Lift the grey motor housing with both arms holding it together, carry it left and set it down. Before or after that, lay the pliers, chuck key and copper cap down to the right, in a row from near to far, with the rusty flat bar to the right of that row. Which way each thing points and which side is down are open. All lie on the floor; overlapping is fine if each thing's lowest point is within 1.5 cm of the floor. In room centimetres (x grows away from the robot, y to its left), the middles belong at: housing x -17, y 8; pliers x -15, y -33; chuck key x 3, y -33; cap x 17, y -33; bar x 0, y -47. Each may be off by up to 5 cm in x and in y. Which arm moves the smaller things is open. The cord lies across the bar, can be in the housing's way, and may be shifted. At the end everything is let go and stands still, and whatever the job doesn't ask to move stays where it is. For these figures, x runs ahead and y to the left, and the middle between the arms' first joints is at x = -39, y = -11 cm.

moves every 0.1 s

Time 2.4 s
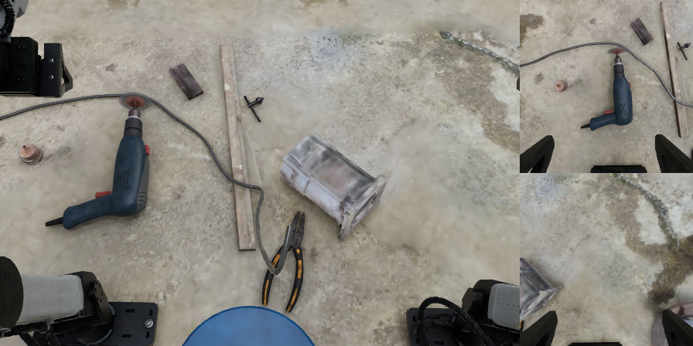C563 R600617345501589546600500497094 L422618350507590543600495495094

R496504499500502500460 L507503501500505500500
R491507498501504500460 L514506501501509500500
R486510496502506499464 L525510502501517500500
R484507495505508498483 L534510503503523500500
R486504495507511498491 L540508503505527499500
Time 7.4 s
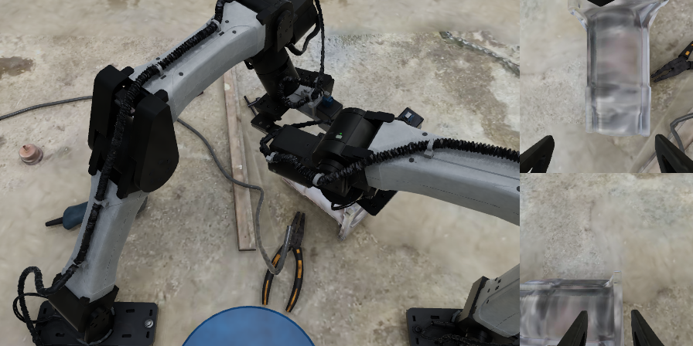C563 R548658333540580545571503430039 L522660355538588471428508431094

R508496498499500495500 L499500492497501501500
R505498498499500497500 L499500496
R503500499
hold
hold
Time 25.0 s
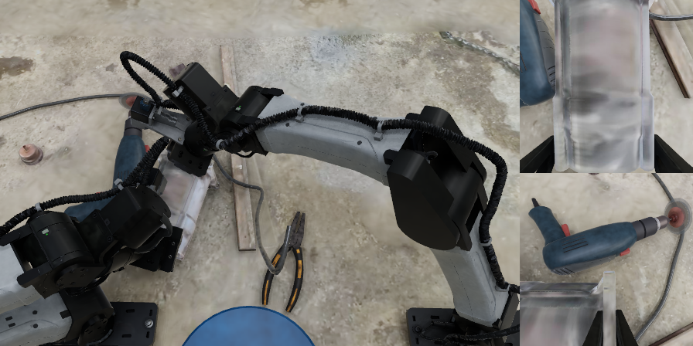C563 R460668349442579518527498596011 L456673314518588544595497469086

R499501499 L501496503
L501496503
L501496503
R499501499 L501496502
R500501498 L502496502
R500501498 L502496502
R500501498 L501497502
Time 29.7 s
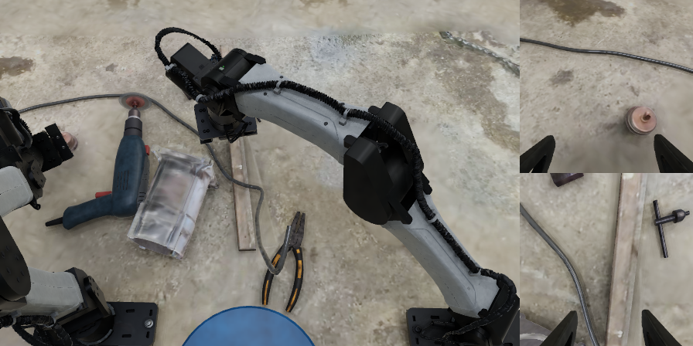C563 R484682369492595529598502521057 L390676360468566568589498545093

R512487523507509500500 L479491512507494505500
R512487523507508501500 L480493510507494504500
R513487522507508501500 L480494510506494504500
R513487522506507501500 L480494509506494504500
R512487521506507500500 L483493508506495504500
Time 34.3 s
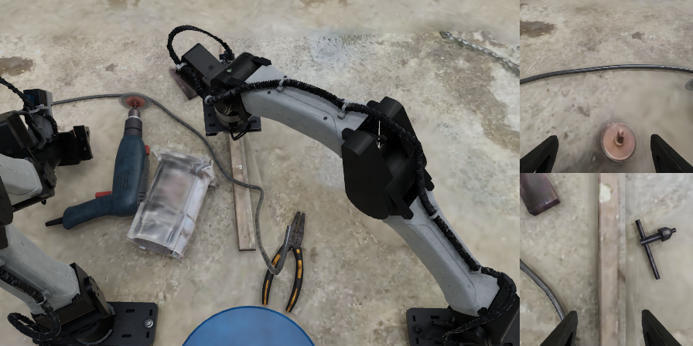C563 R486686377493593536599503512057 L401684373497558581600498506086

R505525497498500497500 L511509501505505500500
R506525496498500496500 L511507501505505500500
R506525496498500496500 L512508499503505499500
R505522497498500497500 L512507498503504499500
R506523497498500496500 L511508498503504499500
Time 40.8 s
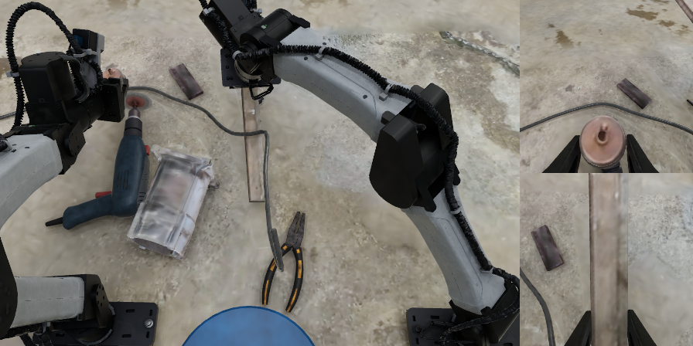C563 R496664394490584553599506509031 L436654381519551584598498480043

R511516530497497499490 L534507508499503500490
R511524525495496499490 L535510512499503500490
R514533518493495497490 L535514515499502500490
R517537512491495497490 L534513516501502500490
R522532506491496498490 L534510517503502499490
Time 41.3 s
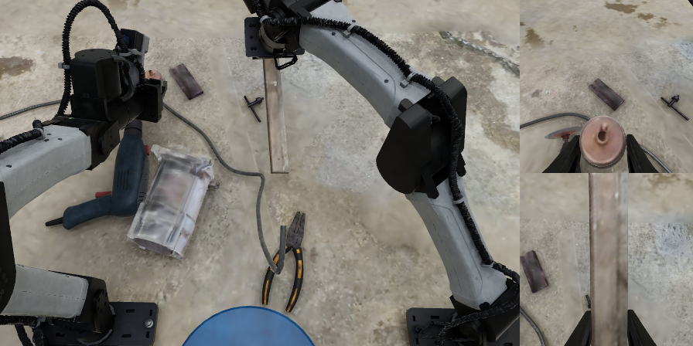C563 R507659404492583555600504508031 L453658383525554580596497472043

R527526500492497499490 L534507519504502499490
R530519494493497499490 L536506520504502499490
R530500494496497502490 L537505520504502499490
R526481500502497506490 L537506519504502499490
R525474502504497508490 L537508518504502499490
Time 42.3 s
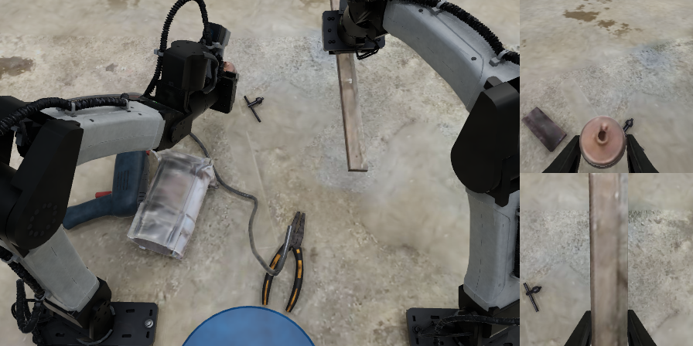C563 R542655400500588547600498503031 L486662392537551578591497459043

R527503495499496505490 L537512516503503499490
R527503496500496505490 L539512515502503500490
R527504496501496506490 L540512516502503500490
R527507495501496505490 L540511516502503500490
R526512493501496505490 L539514514501503500490
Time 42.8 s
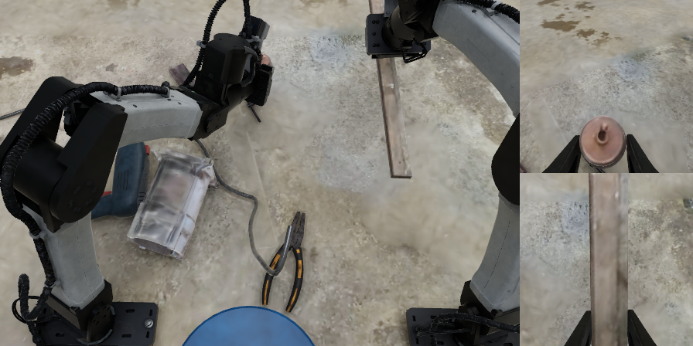C563 R560654396502589545600497501031 L504662397543548577588497453043

R525515494501496505490 L538517513500503501490
R524517493501496505490 L537519512500503501490
R523519494501496506490 L538521512499503502490
R523521493502496506490 L538524511498503503490
R521522493502496506490 L537525510498504503490
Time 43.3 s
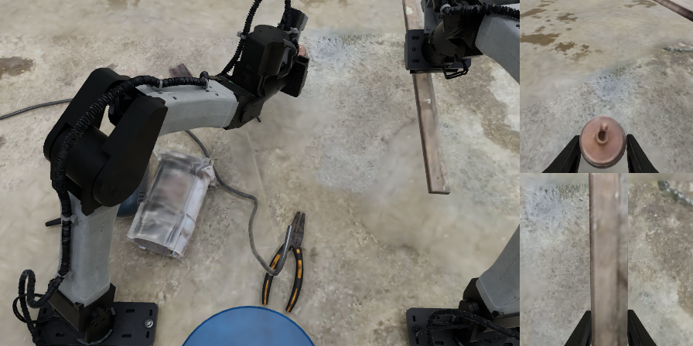C563 R577658389504590543600496498031 L521661402549544575585497447042

R521524493502496506490 L537527509497504503490
R520525493503495506490 L537528509497504504490
R519526493503495506490 L537528510497504504490
R520526493503495505490 L538530509497504504490
R520526494503495505490 L538531508497504504490
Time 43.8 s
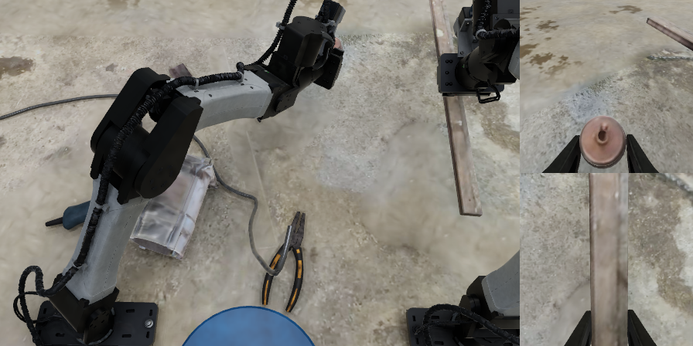C563 R591665382506591541600495495031 L537661406554542573581497442042

R520526494504495505490 L537533508497504505490
R518529494503495506490 L538535508496505505490
R516533495502495506490 L538537508496506505490
R512534497502494506490 L536539507496506506490
R502539501501494507490 L530553504496505506490
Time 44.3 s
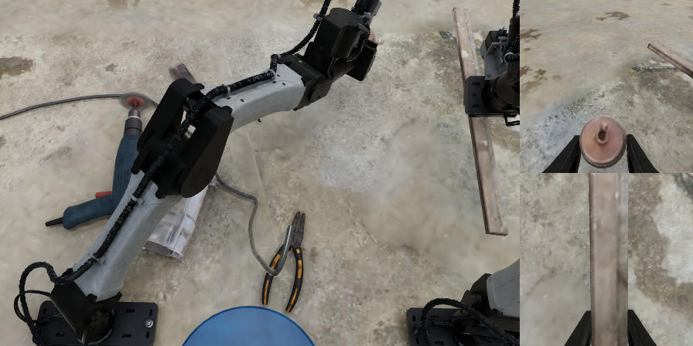C563 R606673376509592539600494493031 L555661411559539571578496437042

R493543504500493507490 L525564502496505507490
R486542507500494508490 L517567500495504508490
R484544507499494508490 L509567499496503507490
R485545504498495508490 L502560498497502506490
R485542502498495508490 L500546498498502505490
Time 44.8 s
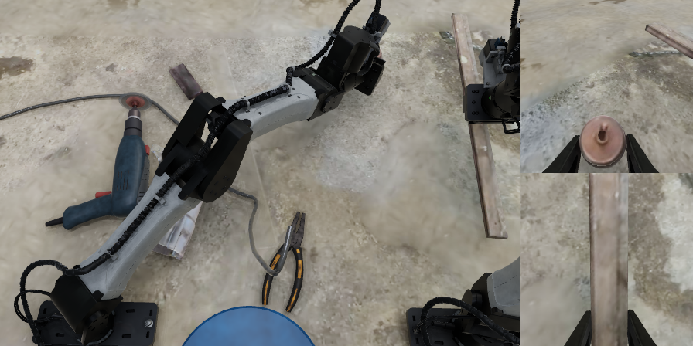C563 R607678377508591541600493494031 L561675411559544568577497436042

R484541501498495508490 L501540498499502503490
R485542501498495508490 L501540499500502503490
R484543499497496509490 L501542499500502503490
R484543496495496509490 L501544498499502503490
R484541494495496509490 L500542498499502503490
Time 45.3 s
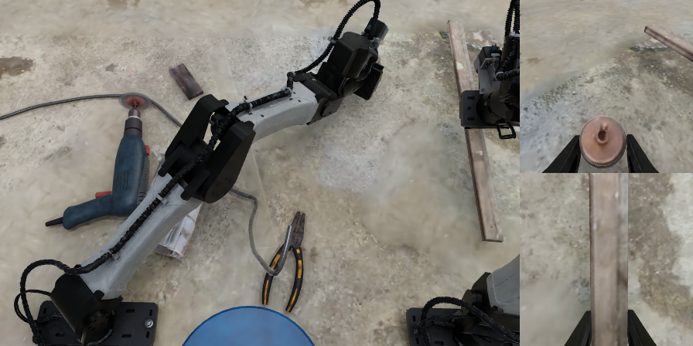C563 R607682377508591540600493495031 L561678412558544568577497436042

R484539493495496509490 L500539498500502503490
R483539492494496509490 L501537498500502502490
R483540491494496509490 L500538498500502502490
R483539492494496509490 L500539497499503503490
R484537492495496509490 L500538497499503503490
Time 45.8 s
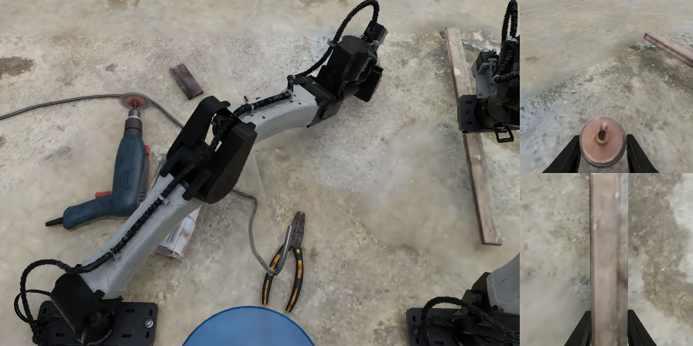C563 R607685376508592538600494495031 L561680412559544568577497436042

R484535494495496509490 L499537497499502503490
R484533494496496509490 L499536497499502503490
R484533494496496509490 L499535497499502503490
R484533494496496508490 L499535497499502504490
R486529494496497508490 L498533496499502504490
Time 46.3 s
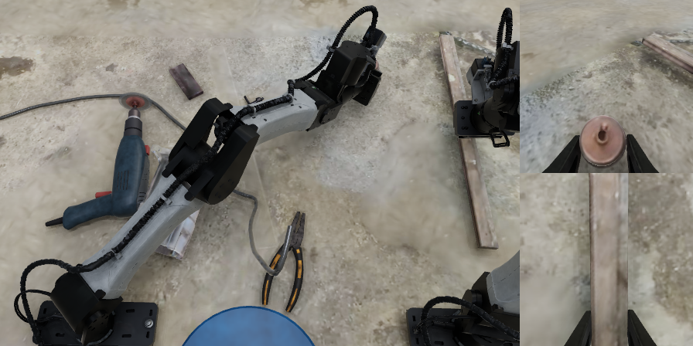C563 R605690374504593536600497497031 L561685412558544568577498436042

R489519497497497506490 L498524496499502503490
R492507501500498504490 L500509498
R495500503 L502496501
R497500501 L501496500
L501497500
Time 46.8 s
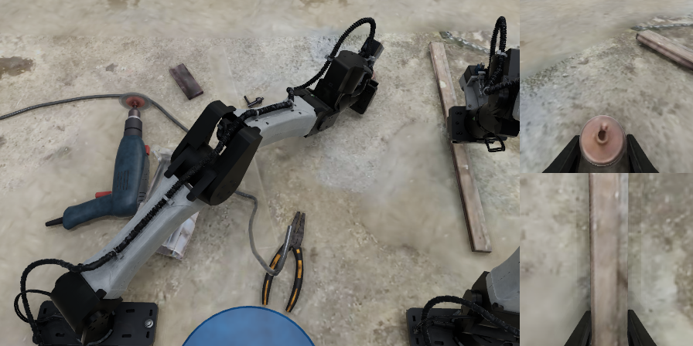C563 R603693374499593536600501498031 L561690411559546567575499434043

R499501498 L500498501
R500501498 L500498501
R501501498 L500498501
R501501498 L500498501
R500501498 L500498501
R500501498 L500498501
R500501498 L500498501
R501501498 L500498501
R500501498 L500498501
R500501498
R500501498499500500526 L500498501500500500526
R501501498499500500526 L500498501500500500526
R501501498499500500523 L500498500500500500523
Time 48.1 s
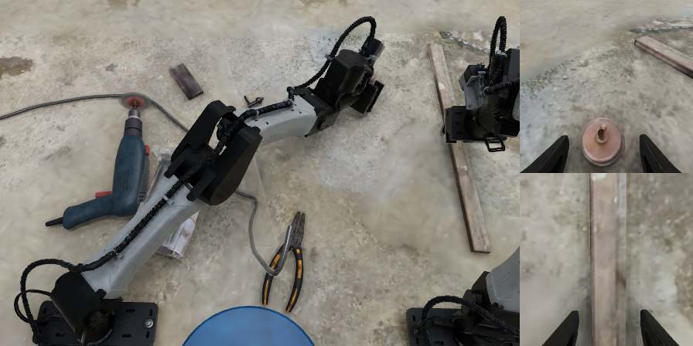C563 R603693375499593536600501498055 L561689411559545567575499434066

R500501498
R499501498 L499502499
R500501498 L499502499
R500488498 L499495499
R500474498 L499487499
R492467492496501500500 L499476499
R484461488495502501500 L499464499
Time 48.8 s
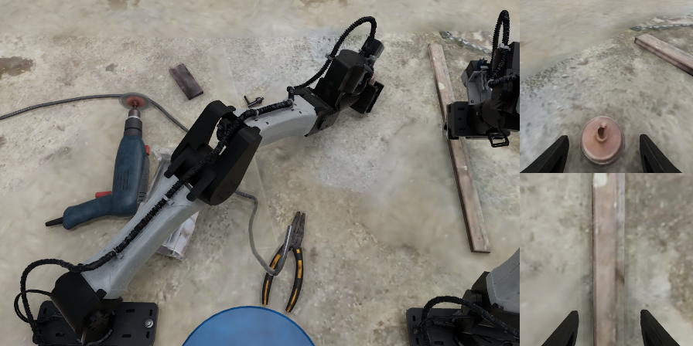C563 R602689375499594535600502499055 L560690411558547566575499434067

R473469479493504501500 L494456499498501501500
R465481471490505501500 L490445499498503502500
R465491466488506501500 L488437499499504501500
R467495463488508501500 L480444499499505502500
R469496461488509500500 L470462498498505503500
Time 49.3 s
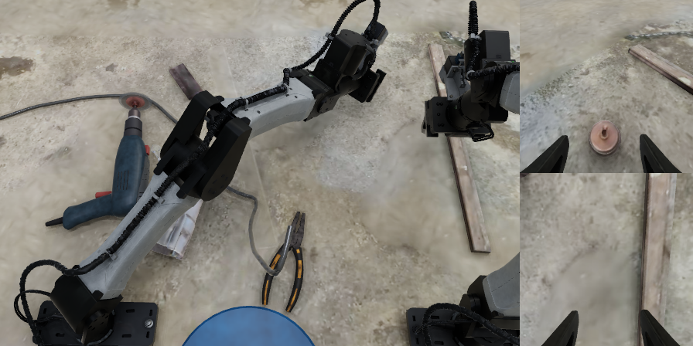C563 R587682369496596528600505499055 L558678409560550562572499431067

R470497461489509500500 L464481495496505505500
R470499459488509499500 L463492493495505506500
R471500458487509499500 L466491491496506505500
R473500458488509499500 L470484491497506504500
R473499457488510498500 L471477491498506503500
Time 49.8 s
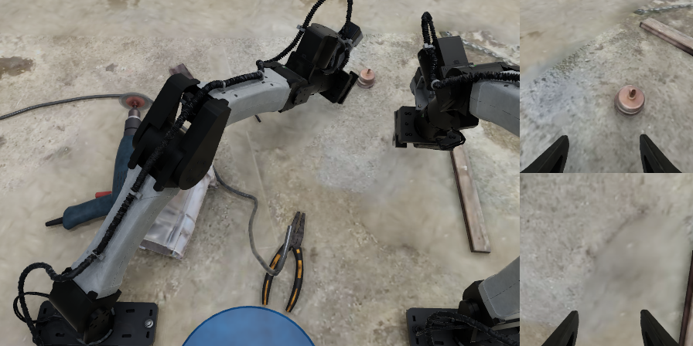C563 R571681359494598520600507495055 L545682408559559555569499428067

R473499457488510498500 L470474492499506502500
R474499459488509498500 L469476491499505502500
R475499459488509498500 L468480490498505503500
R475497460489510497500 L468482490498505503500
R475496462489510497500 L469484489498505503500
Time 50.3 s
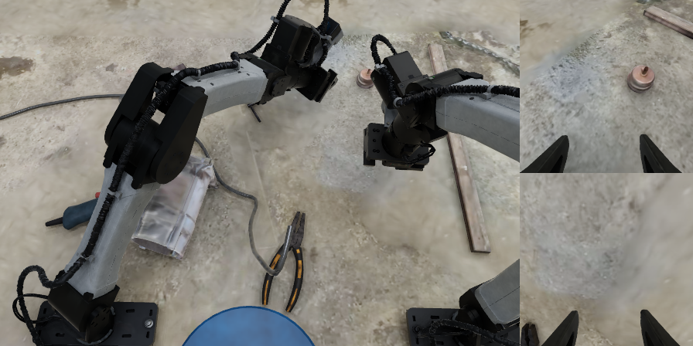C563 R555681347493599509599508491055 L534679406559563551566499425067

R474494463489510498500 L468485487497506503500
R474493466489510498500 L467485487497506504500
R472493468489509499500 L468484487496507504500
R471495466488509499500 L468485486496507504500
R471499464486509498500 L467486484496507504500
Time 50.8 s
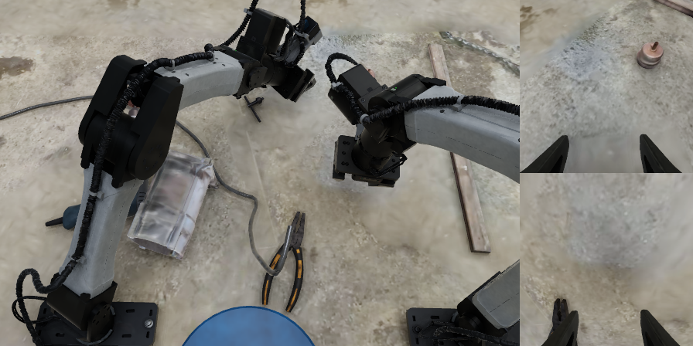C563 R541679338491600503599509486055 L522679405558568545562499421067

R472501463485509497500 L467489482495507505500
R472501463485509497500 L467490482495507505500
R472500463486509497500 L468489482495507505500
R474500464486509496500 L468490480495507504500
R486501472488508496500 L477490483496506503500
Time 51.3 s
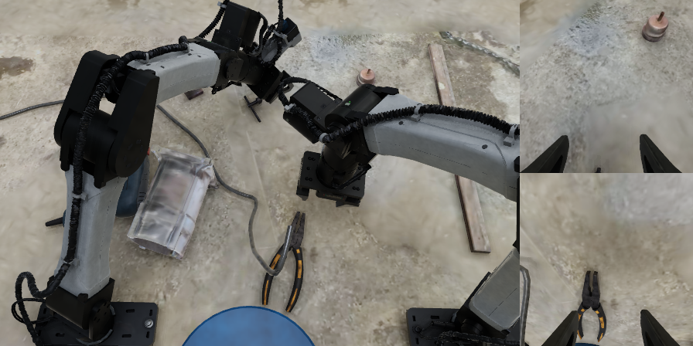C563 R527678329489599494598510482055 L512678403557573539558499418067

R490502475489508495500 L480490483496505503500
R492501476489507495500 L483491483496505502500
R490501477490506495500 L482490483496505502500
R491501476490505495500 L482489484497504502500
R495502478491505494500 L483488486497503501500
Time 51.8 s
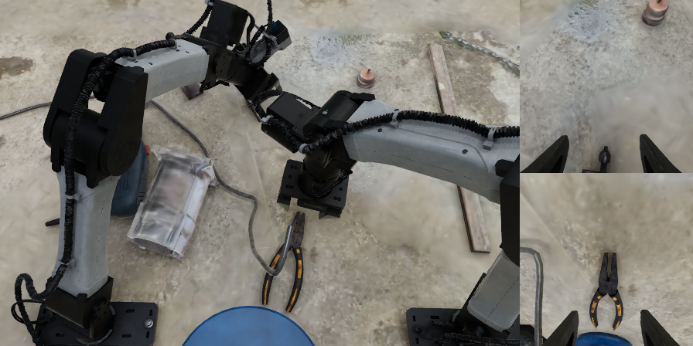C563 R518678323487598488597510477055 L506679401556576534554498416067

R499502481491504494500 L486489485497503501500
R500502483492504494500 L488489486497503501500
R502502485492503494500 L489490486497503501500
R502502485493503494500 L489490486497502501500
R502502484493503494500 L489489487
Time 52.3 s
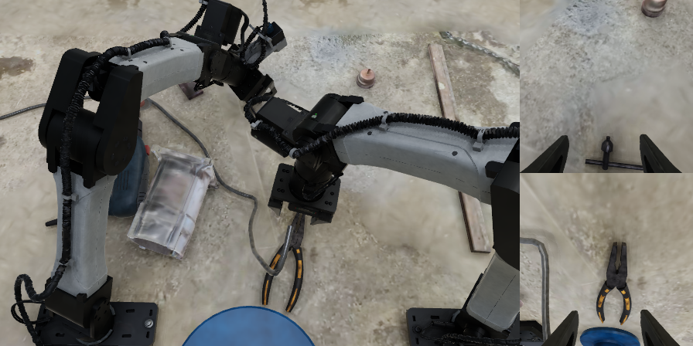C563 R515678320486598486596510475055 L503679400555577532553498415067

R502502484493503494500 L489488487
R504502486493503494500 L490488488
R506502489493503493500 L492488488
R508503489494502493500 L493489488
R509503490494502493500 L494489488
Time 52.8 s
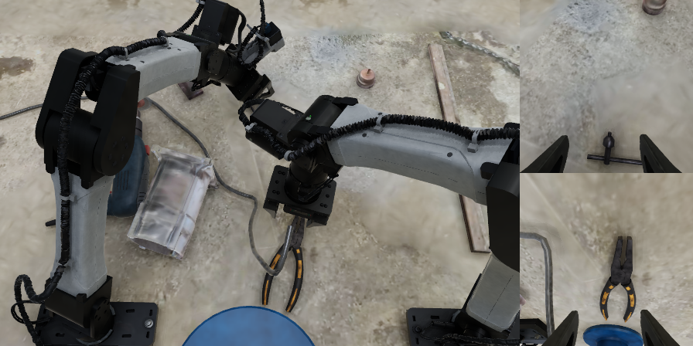C563 R513678319486598485596510474055 L502679400555577532553498415067

R510503489494502493500 L494489488
R510503489494502493500 L494488489
R509502490495501494500 L496489491
R507501492496501496500 L497493495
R504500495498500498500 L499500496
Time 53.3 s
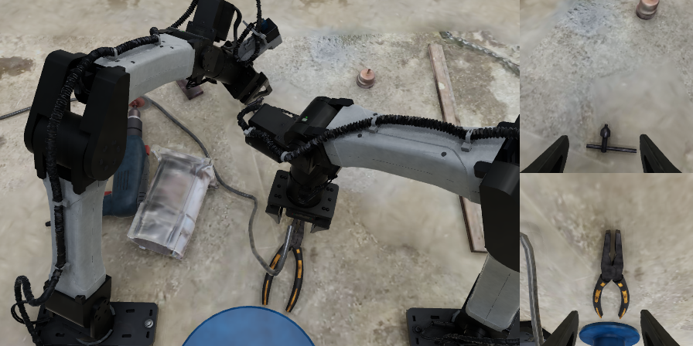C563 R515678317490598481596504472055 L501675398556577531552497415067

R502499498 L499505497
L499505498
L500503500
L500502501
L500502501
L500502501
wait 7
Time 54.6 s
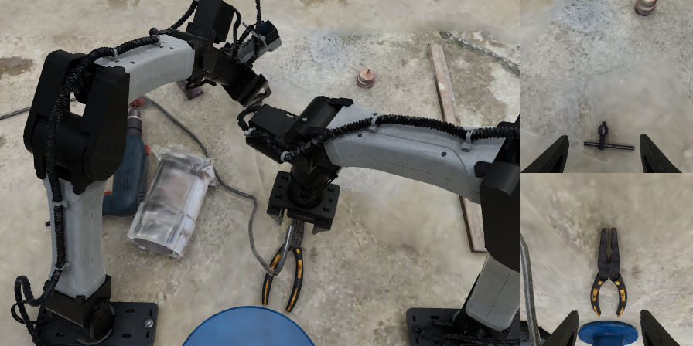C563 R516678316491598480596503472055 L501676397555578530552496415067

R499513500 L500514502500500500475
R499524499 L500524502500500500475
R499531499 L500530503500500500486
R500534498 L500532503
R499530499 L501530504
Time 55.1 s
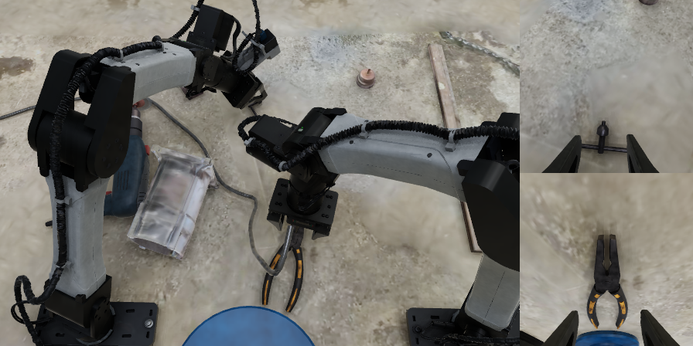C563 R516685316492597479596502472055 L500682396555578530552496415043

R498521500 L501522504
R498519500 L502519504
R499518500 L502518503
R500519499 L502520502
R501517498 L502518502
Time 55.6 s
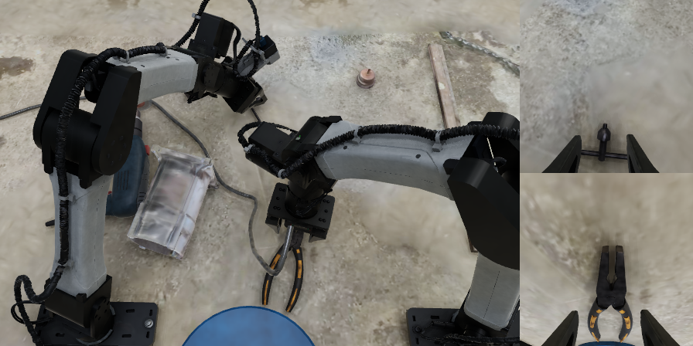C563 R515689316491598480596504472055 L500685397555577531552497415043

R501516499 L502518502
R502516499 L501518501
R502518498 L501520501
R503518498 L501520500
R503515498 L501518500
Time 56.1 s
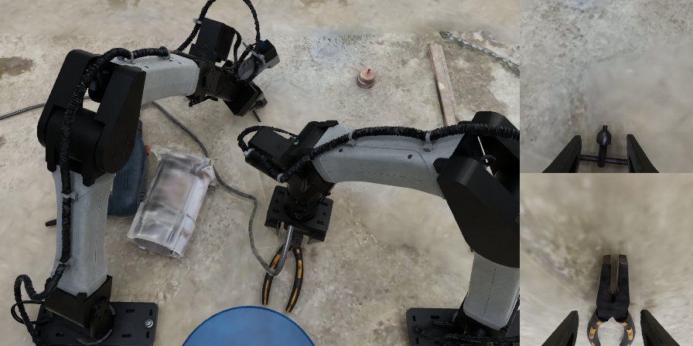C563 R515692316491598480596504472055 L500688397555577531552497415043

R502511498 L501514501
R502509498 L501512501
R503509498 L501512501
R503509498 L501512500
R503507498 L501510500
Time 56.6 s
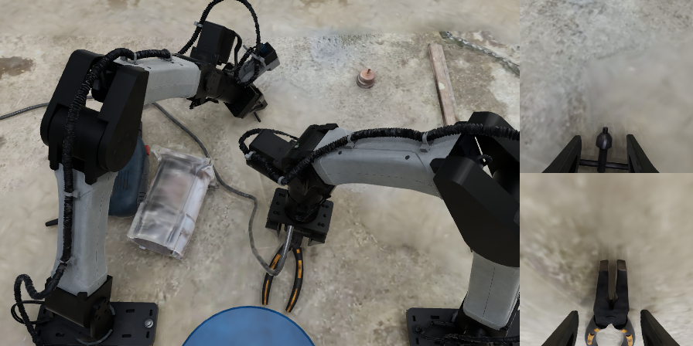C563 R515694316491598480596504472055 L500690397555578531552497415043

R501505499 L501506500
R500502500
hold
hold
hold
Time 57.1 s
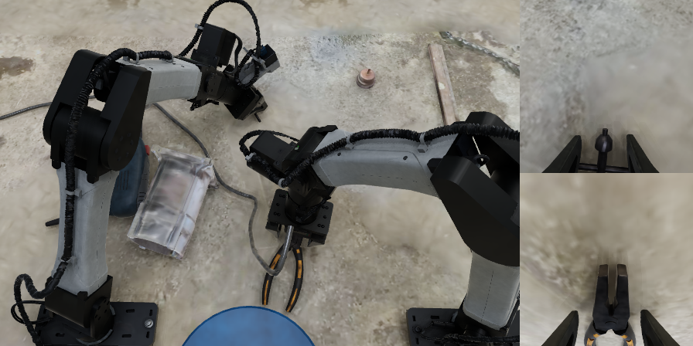C563 R515694316490598480596504472055 L500691397555577530552496415043

hold
R501500499500500499460 L500500499500500500460
R501500499500500499460 L500500500500500500460
R501500499500500499464 L500500500500500500479
R501500500500500500472 L500500499500500500485
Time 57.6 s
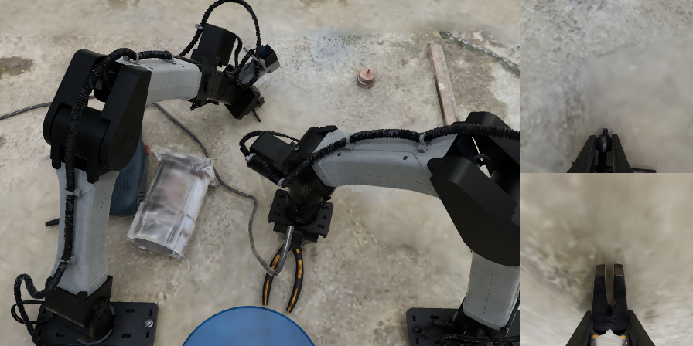C563 R516694316490598480596504472029 L500691397555577530552496415016

R500500500500500500472 L500500499500500500485
R500500500500500500472 L500500500500500500485
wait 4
R499487501501500502490 L500487499
R497473502503500505490 L501473499
R506467506503506505490 L513466497
R515461510503512506490 L524458495
R528460514503519505490 L535454495502498499490
R538464516502523504490 L545453495504498498490
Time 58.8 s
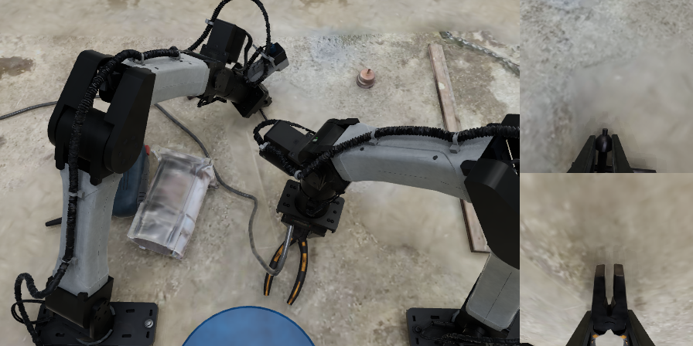C563 R520689319485598484592508462029 L507689395556578527550494414016

R543470516501525502490 L545456496504496498490
R543474514500525502490 L543457499504494498490
R542476513501525502490 L541460502504493498490
R542478513501526503490 L540467501503493499490
R542480512501525503490 L540475499502493500490
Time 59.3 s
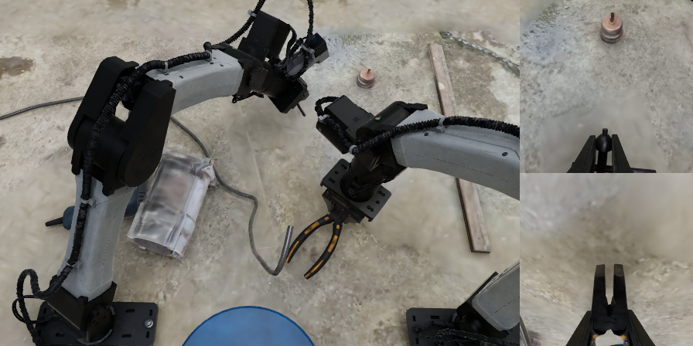C563 R535685324481598489577508436029 L524679392558575530549496413016

R542481512501525503490 L540485497501493501490
R541483512502525503490 L539494496500493501490
R540484512502525503490 L538497495499493502490
R540485513502524502490 L538495497500492501490
R539485515502524502490 L539491498501492501490
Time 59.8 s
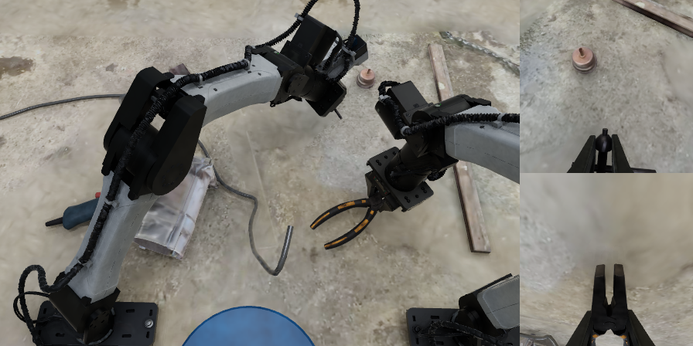C563 R554683331478598496548507412029 L543677388559574531551496414016

R539486515502524502490 L540490497501492500490
R539487515503524502490 L540491497501493500490
R535490514502523502490 L539496496501493501490
R531492513502521502490 L539501496501493501490
R526493513503518502490 L535504496500492502490
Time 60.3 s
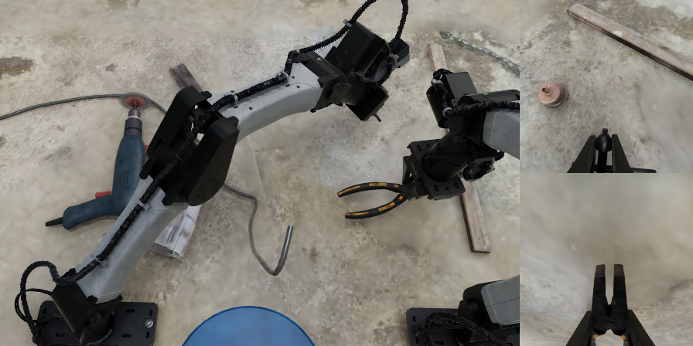C563 R568683336478598501521506402029 L560676386561572533551496414016

R517501510502512501490 L522514497500493502490
R509508508501506501490 L508520499500493503490
R504512508 L499522501500493503490
R503510509 L499518504501494502490
R503507510504501501490 L499517506501494501490
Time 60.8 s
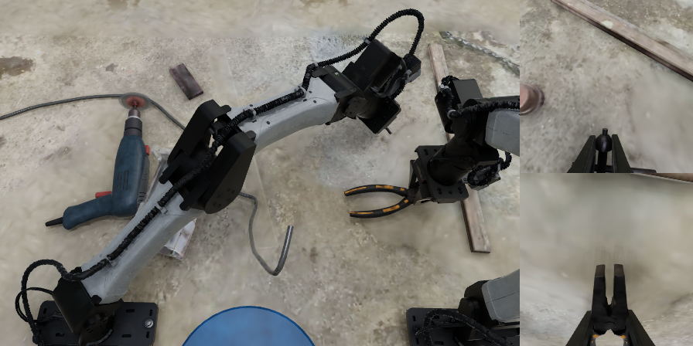C563 R572688336479598499512502401029 L566684383558574533553496415016

R502505511505501501490 L499514507502495500490
R502503510505501501490 L500509507502495499490
R502503508504501501490 L500506507503495499490
R503502507503501501490 L502504507503495499490
R503503506 L501505507503495499490
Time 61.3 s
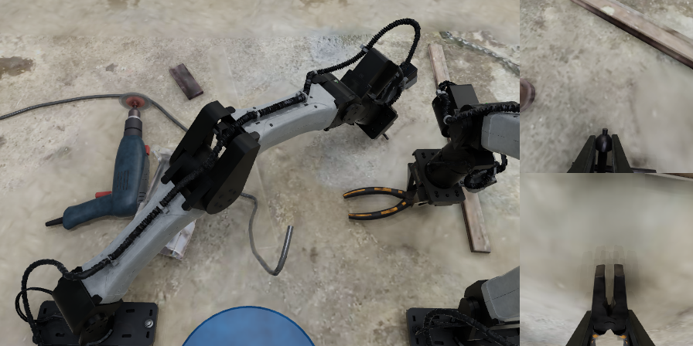C563 R572692336479598499511502401029 L566688383558575532553495416016

R503504505502501501490 L500506507503495499490
R503504505 L500508507503495499490
R503502506 L500506506503495500490
R502499507503501501490 L501502507503496499490
R502497507503501501490 L501499507503495499490
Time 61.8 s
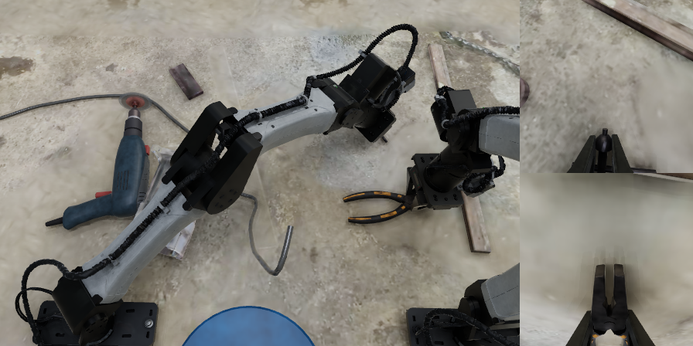C563 R572694335479598498511500401029 L566691383558575533553495416016

R502497507503501500490 L500499507503496499490
R502497507503500500490 L500499506502496500490
R502497507503500500490 L499500506502496500490
R502497507503501501490 L500498505502496500490
R502497507503501501490 L501497505502497499490
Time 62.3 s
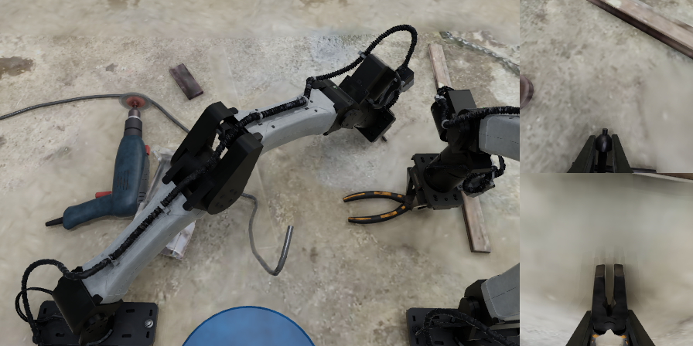C563 R573694335479598499511501401029 L566691384557574535556496417016

R502497507503500500490 L501497503
R500497505 L502498501
R500497503 L502498500
R500497502 L502499499
R499497502 L502499499
R499497502 L502499499
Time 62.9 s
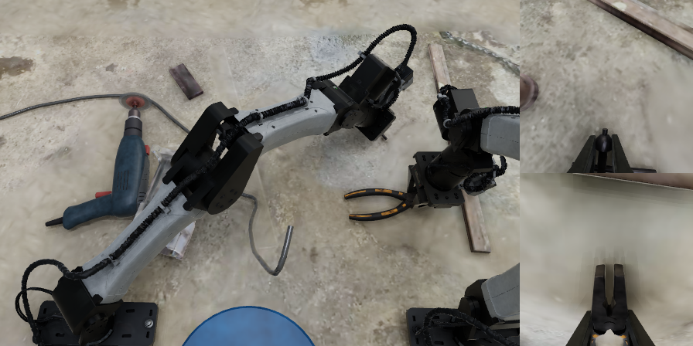C563 R573694336478598500510502401029 L566691385557574537557497418016

R500497502 L502498499
R500497502 L502498499
R500497502 L501498499
R500497502 L502498499
R500497502 L501498500
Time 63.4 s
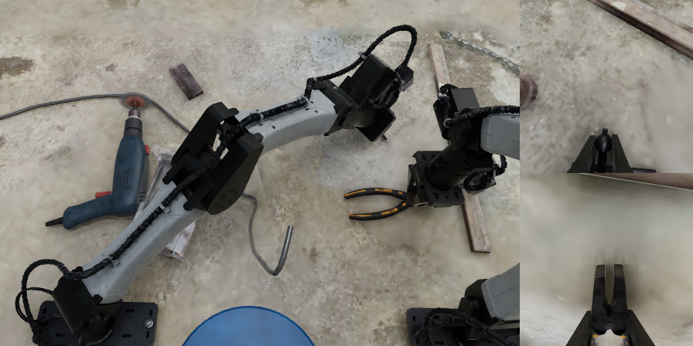C563 R573694337478598500511503401029 L566691385557574537557497418016

R500498501 L501498500
L501498500
L501498500
L501498500
L501498500
L500498500
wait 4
R500499499500501500526 L500499501500500500526
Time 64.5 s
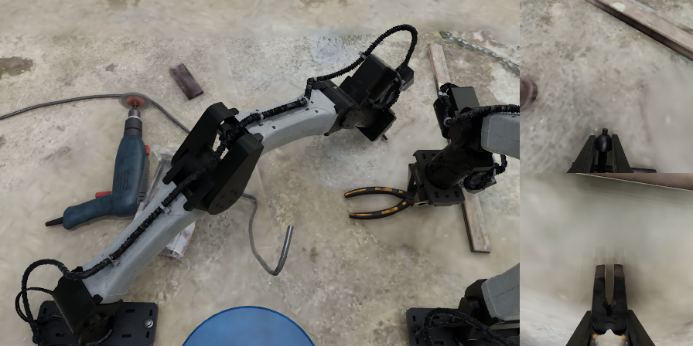C563 R573694337479598501511503401030 L566691385557574537557497418017

R500499499500501500526 L500499501500500500526
R500499500500501501522 L500499500500500500521
R500502498
R500503496
R500503496
R500492496 L499488500
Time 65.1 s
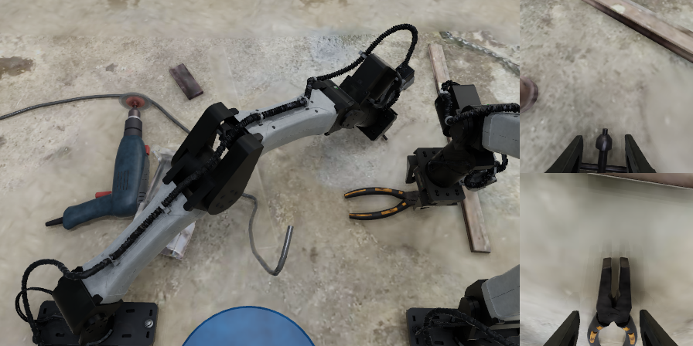C563 R573693338478598502511504401053 L566690385557573537557497418040

R500480496 L499477500
R500463498 L496460497
R500450501 L492449493
R500453498 L487448489
R501462492497500500500 L486440489
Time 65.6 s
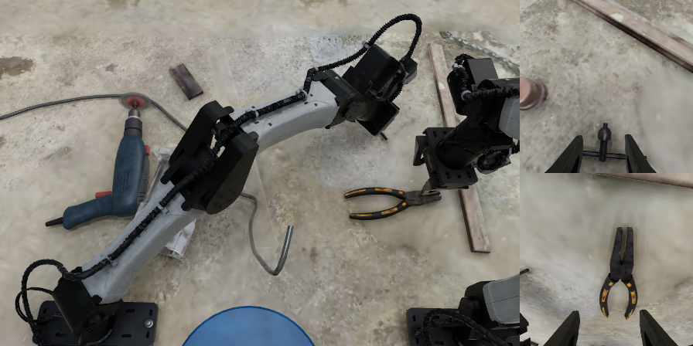C563 R573677340478597505511508401053 L565684384556575536557497418040

R501481488495500499500 L490444492
R501492489495500499500 L492459493
R501498492497500500500 L492480493
R501499497 L491493493498500503500
L492495493498500503500
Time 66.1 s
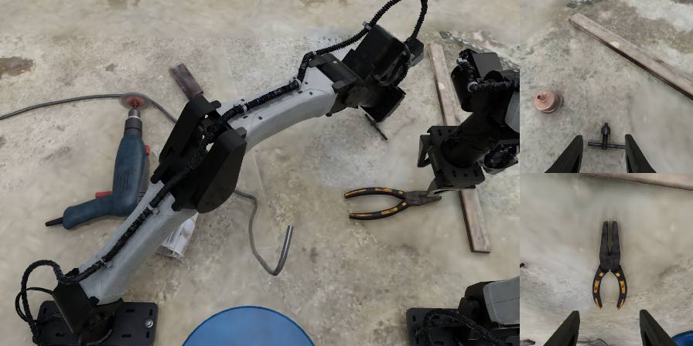C563 R573674337478598501511503401053 L565673384558572538557497418040

L492494493498500503500
L493492494
L496489496
L499488498
L501491500
